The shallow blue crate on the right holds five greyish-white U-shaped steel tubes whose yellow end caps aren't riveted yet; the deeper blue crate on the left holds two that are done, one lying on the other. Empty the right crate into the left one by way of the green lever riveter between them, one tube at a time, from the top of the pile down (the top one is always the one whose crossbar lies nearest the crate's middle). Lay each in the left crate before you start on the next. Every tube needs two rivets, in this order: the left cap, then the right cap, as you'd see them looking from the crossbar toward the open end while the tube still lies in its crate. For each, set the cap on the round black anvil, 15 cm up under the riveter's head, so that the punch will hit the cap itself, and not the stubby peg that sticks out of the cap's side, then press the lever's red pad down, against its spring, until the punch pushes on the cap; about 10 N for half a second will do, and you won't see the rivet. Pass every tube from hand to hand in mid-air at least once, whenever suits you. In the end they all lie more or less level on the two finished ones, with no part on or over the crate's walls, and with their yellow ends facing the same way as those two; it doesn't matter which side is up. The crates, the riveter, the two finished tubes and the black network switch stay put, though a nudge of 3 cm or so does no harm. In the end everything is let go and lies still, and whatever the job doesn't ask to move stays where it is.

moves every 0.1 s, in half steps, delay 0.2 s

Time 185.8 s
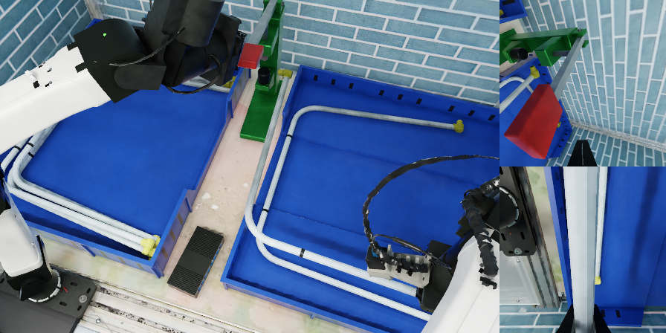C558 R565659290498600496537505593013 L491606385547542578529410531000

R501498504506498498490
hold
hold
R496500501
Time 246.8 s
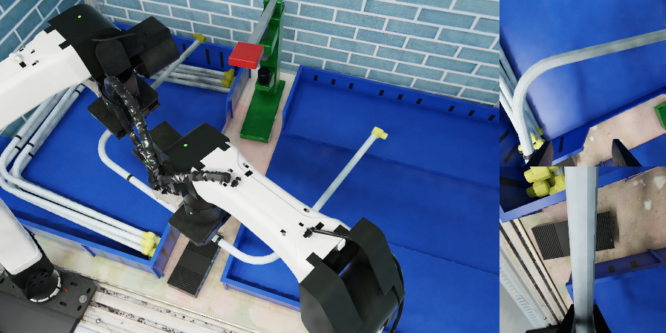C558 R473665321491600499559506580013 L436646368484596522567494574048

R485520540520516471490 L457526489495502510500
R498518540523514468490 L465530490496504508500
R508516537523514468490 L472532490499504504500
R517512534523512468490 L479524492501504502500
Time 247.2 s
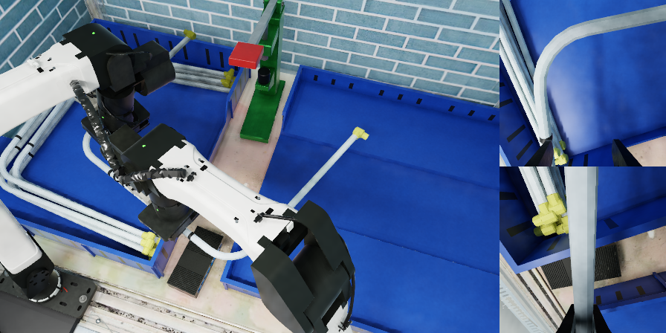C558 R461669325494600503563502578013 L427656365472595510565511575048

R531508526518508469490 L485520500504504499500
R544502520516506472490 L492514509508504498500
R548496519514506472490 L492516509508504498500
R547496517515504474490 L497506509509504495500
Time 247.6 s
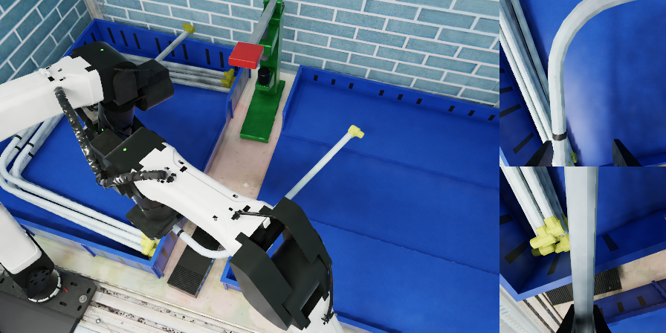C558 R456672327497600507565497576013 L423664362467594504565519574048

R547496517513504475490 L497502511511504494500
R545496515513504475490 L500500513511504494500
R542496514512504477490 L499500511510504497500
R536496514510502480490 L499498511510504497500
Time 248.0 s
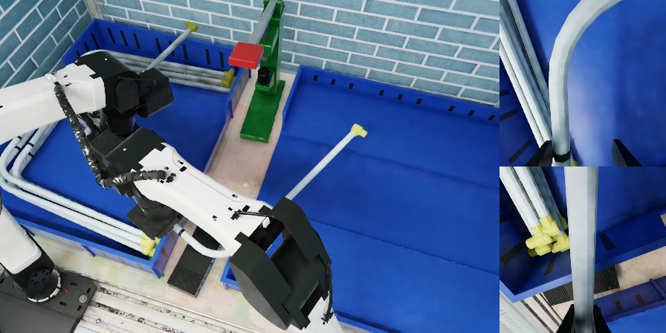C558 R457672327499600508566494575013 L422669362466594503565520573048

R526496515510500484490 L499496511510502497500
R517496514509500489490 L497496511510502497500
R510498512508500493490 L497498511510502497500
R505502509505500496490 L497494511508504498500
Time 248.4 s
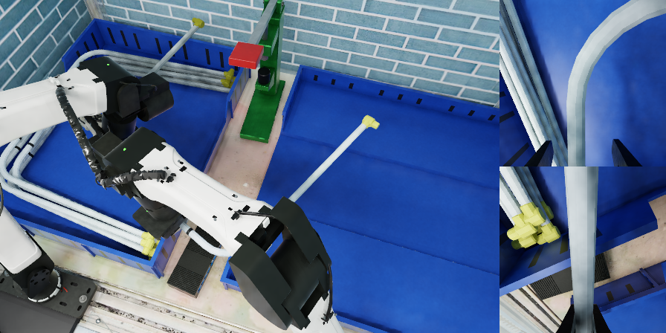C558 R462671328507599510566488574013 L422671362467594503565520573048

R501502504 L499490511508504498500
L501484510510504497500
L500484508510504497500
R497504499 L500484508508504500500
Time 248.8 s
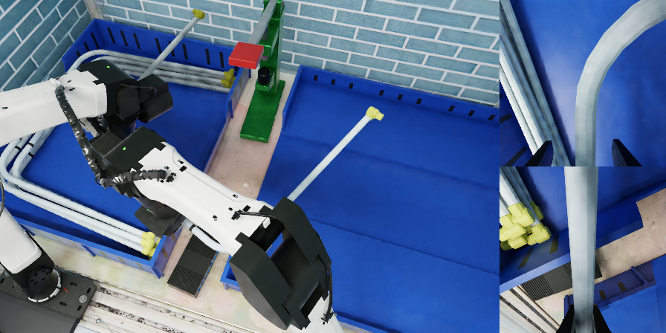C558 R463671329509599513566484574013 L421673362467594504565520573048

R497504499 L500484508508504500500
R497504499 L500482508508502500500
L500484508508502500500
L500486506506502500500
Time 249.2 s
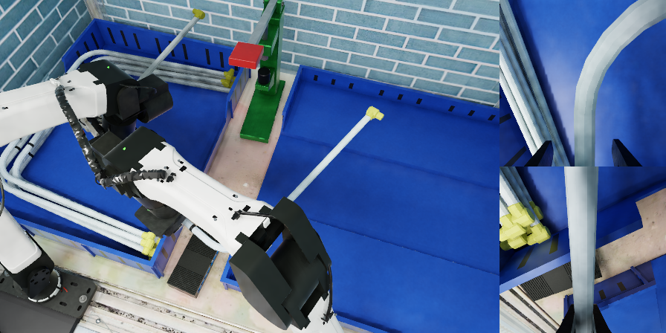C558 R463671329509599513566484574013 L421673363467594504565520573048

L500492506
L502496506
L501496504
L503498501
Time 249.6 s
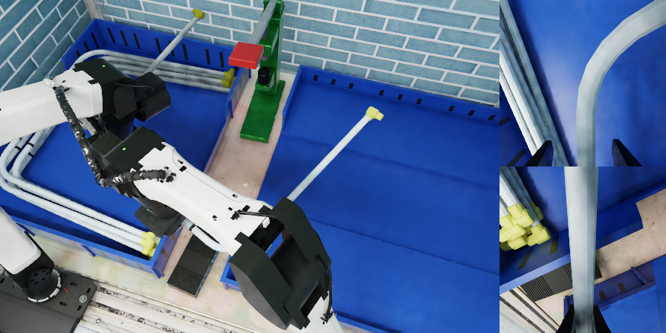C558 R463671330509599513566484574013 L421671363467594507566518573048

L500500500
hold
hold
L500500500500500500460
L500500500500500500460
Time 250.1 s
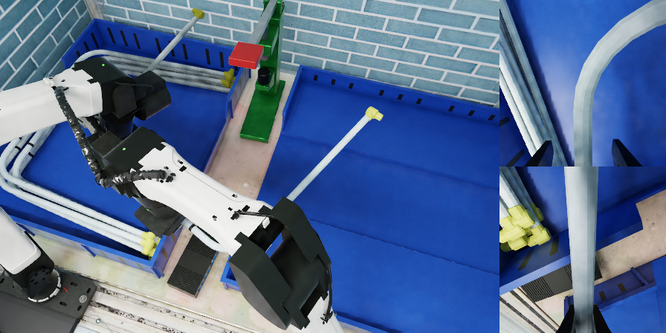C558 R462671330509599514566484574013 L421671364467594508566517573048

L500500500500500500471
L499500498499500498487
L499500498499498498487
L501500497499498498488
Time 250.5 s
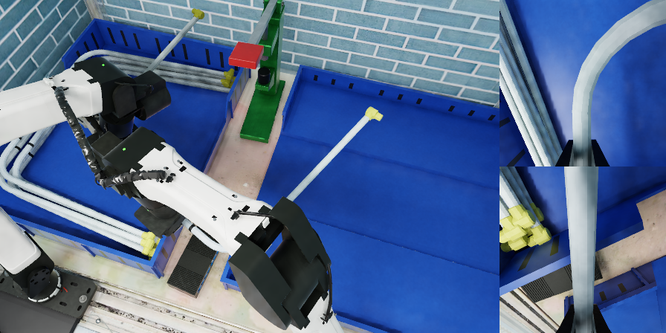C558 R462671330509599514566484574013 L421671364467594508566517573013

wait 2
R501500497498500501534
R504498499498500501534
R509488495499502503525
R514478491499504504500 L504502501
R522462489500512508500 L505502503
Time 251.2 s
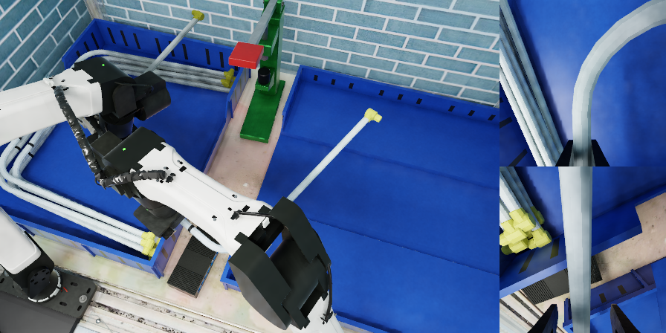C558 R462671330508599514566484573045 L421671363467594507566518573013

R526442490505518515500 L505502503
R529422493509528522500 L491494505496498501490
R532414494509532529500 L476484510492498507490
R534416500508540531500 L457474516485498511490
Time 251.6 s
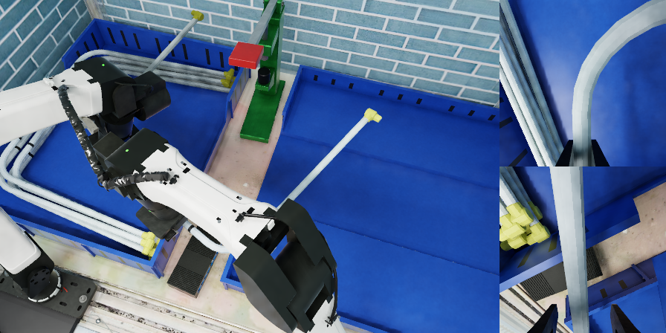C558 R464669329508599515569484570045 L420671363467594507566518573013

R534422500504542534500 L442466522481498514490
R530428501501544537500 L429470529480500517490
R528430502500544540500 L421472529478502517490
R523430507503542543460 L416472533480502517490
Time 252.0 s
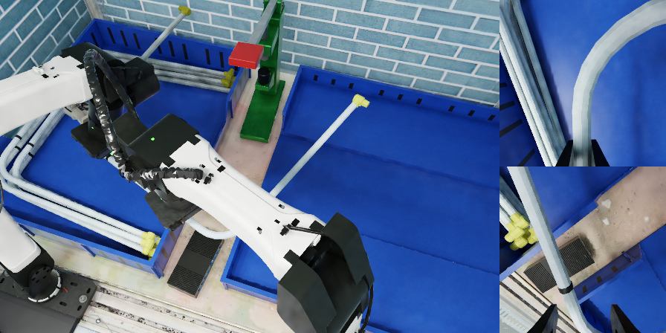C558 R469659329500598520581488558045 L416667366465594503563521575013

R520430510504542545460 L415472535484502516490
R510448505503530535476 L439480526487506512490
R506448513505530536500 L439484526488506510490
R508448518506530538500 L434484531488506508490
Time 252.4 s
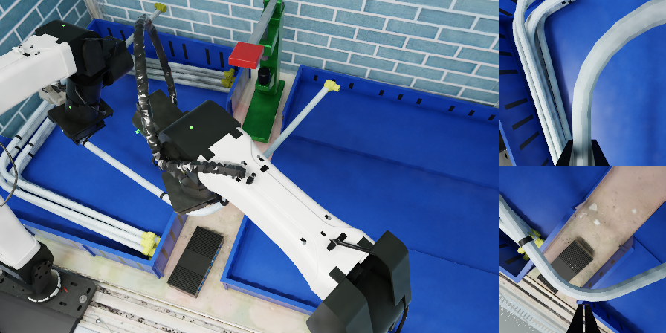C558 R475649331488596525593502536000 L402662372461592495557529577013

R505456515504524532500 L450490526490506507490
R510444524508528537500 L443488531492502507490
R508438527511530541500 L441488531492504507490
R511432534512534546500 L437488539492504507490
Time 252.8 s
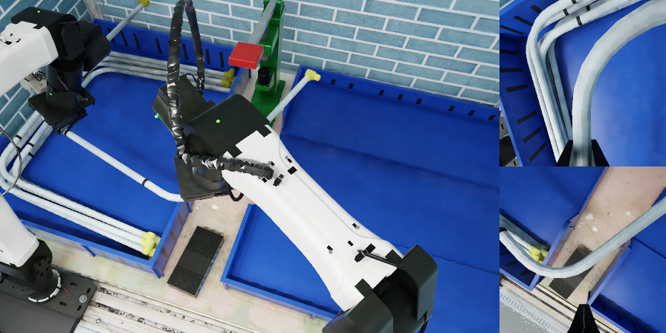C558 R478644334481594529597513521000 L393659376460591492555531578013

R515426541513538548500 L432488538494502506490
R511424547516538550500 L443492531494502506490
R509424549516536550500 L453494525493504504490
R509424554516536550500 L472498517493506504490
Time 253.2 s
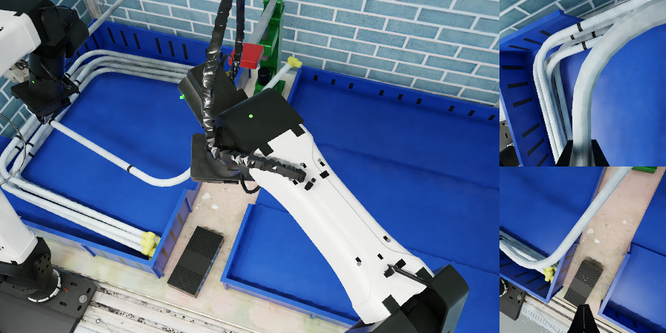C558 R482638339473589538596527504000 L385657381460591491553531579013

R509422556518536549500 L484502509493506504490
R508418558518536549500 L491504505493506504490
R508414560520536550500 L493504504493506504490
R510408564522538550500 L493504504493506504490
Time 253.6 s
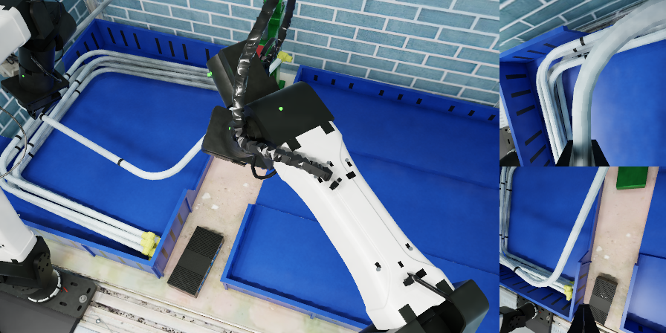C558 R485632347468582548589544485000 L381656383459591491552531579013

R510402566524538551500 L493504504493504504490
R509398568528538550500 L495504504495504504490
R510392572530538549500 L496502501
R511392574530540549500
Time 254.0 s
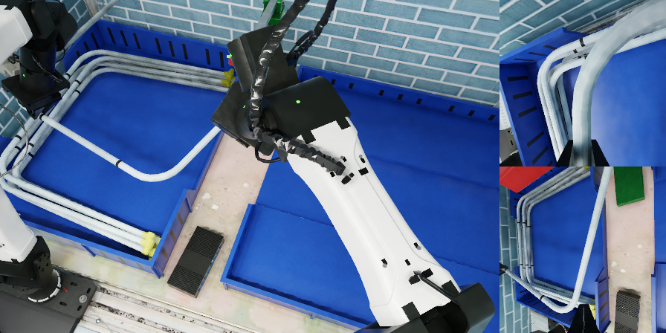C558 R488627355466574558575558469000 L380657384458590490554533578013

R511392576532540549500
R513402580529542545500
R515410581528544543500
R510426566525532532500
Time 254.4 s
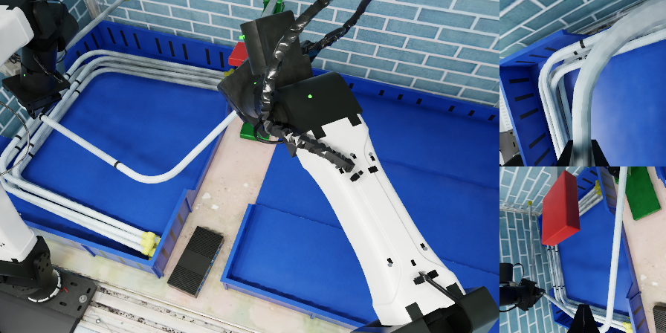C558 R490619363466563570555573460000 L380657384457590490554534577013

R513432561524530528500
R514430557523530526500
R513430555524528524500
R512436551524526522500
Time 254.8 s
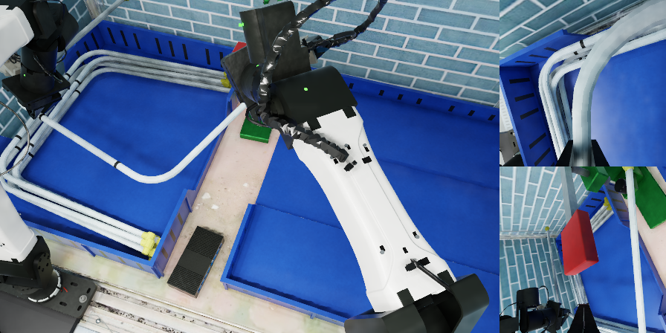C558 R491615371472557578538581455000 L380657384457590490554534577013

R510442545522522518500
R507444542522518516500
R506444540521516514500
R506446532521510512500
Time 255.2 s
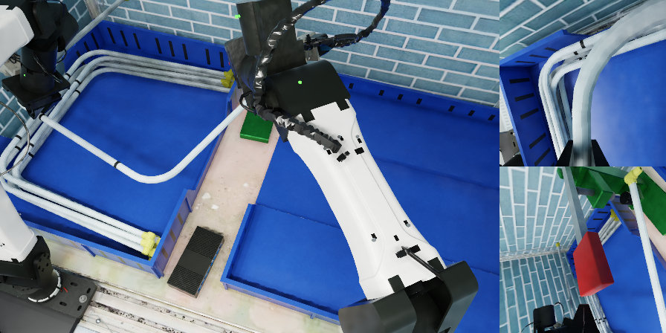C558 R493613377479553582526584453000 L380657384457590490554534577013

R501446529521510512500
R498448528521508512500
R495450531521508512500
R491452526518504511500
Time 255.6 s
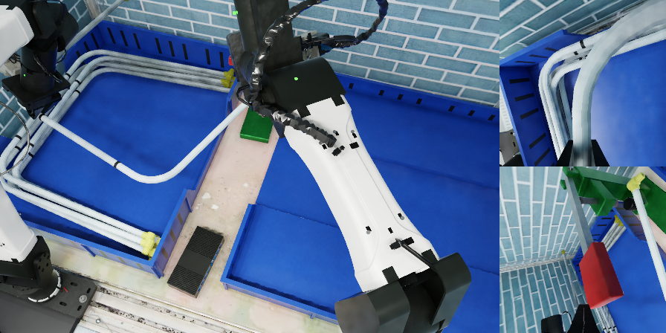C558 R493612380482550585520586453000 L380657384457590490554534577013

R492450521518502509500
R492448515517500507500
R493448513519500507500
R495452510516498505500
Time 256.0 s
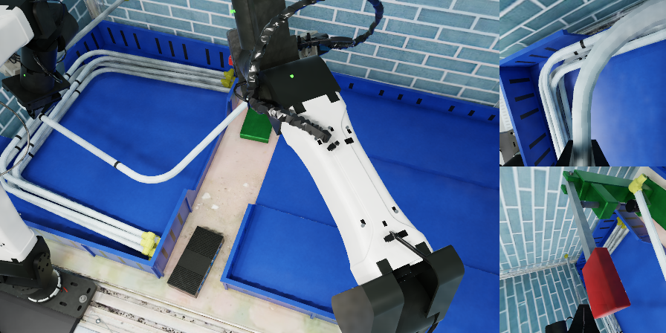C558 R493613382484549585517587453000 L380657384457590490554534577013

R495454510516498505500
R495458510514498504500
R496470508511498503500
R497486505506498500500
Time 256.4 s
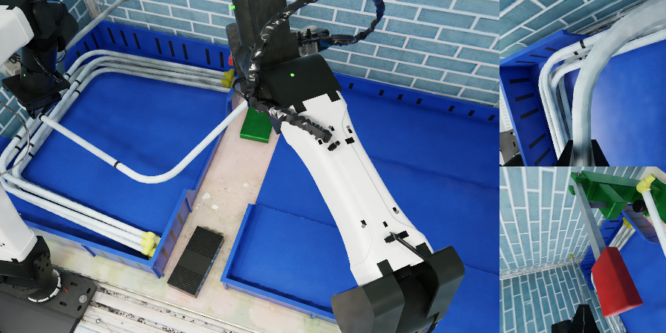C558 R493609383484546587515589456000 L380657384457590490554534577013

hold
R498506501
R499506498
R499508498
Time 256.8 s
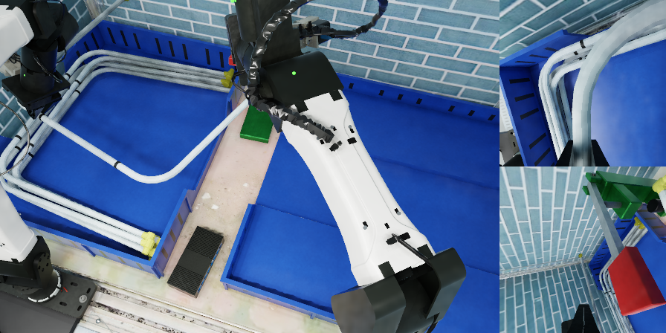C558 R493606384483541589514591461000 L380657384457590490554534577013

R499508498
R499506498
R499506498
R499506498
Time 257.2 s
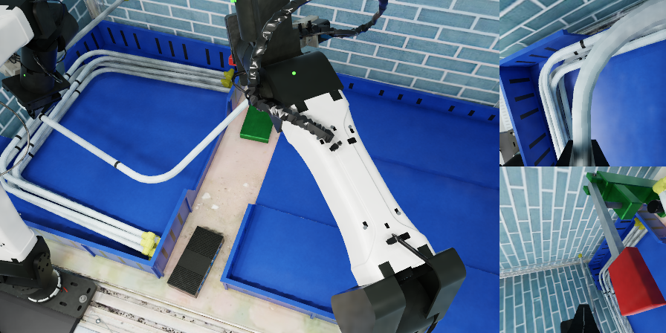C558 R493605384483541589515591461000 L380657384457590490554534577013

R499506498
R499506498
R499506498
R499506498
R499506498
R499506498
R500506500
R500506500
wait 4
